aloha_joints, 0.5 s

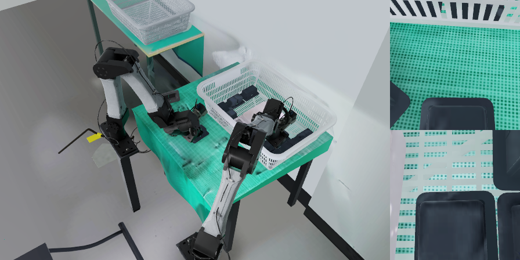R joints 29 138 106 -25 12 23, 526 -52 30, 56 9 -82, 6 -100 -6, 46. L joints -47 92 30 3 -38 -44, 282 154 33, 73 11 -68, 14 -99 -1, 34. Camera -263 -656 1124, 37 56 -74, 84 -55 0
[-0.826, 1.602, 0.529, 0.046, -0.656, -0.774, 0.37, 0.513, 2.410, 1.851, -0.438, 0.201, 0.409, 0.50]

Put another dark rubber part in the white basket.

[-0.841, 1.306, 0.689, -0.359, -0.654, -0.789, 0.31, 0.512, 2.364, 1.850, -0.440, 0.206, 0.404, 0.51]
